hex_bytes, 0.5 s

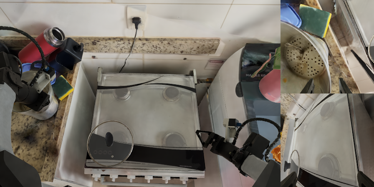R 253 759 220, -51 53 67, 70 71 -2, 93. L -364 615 312, -5 95 30, 87 18 -45, 41. Camera 779, -1 88 48, 100 1 0

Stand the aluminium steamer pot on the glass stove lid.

8008008008008008000007F57F185F8107FE7F2FFF
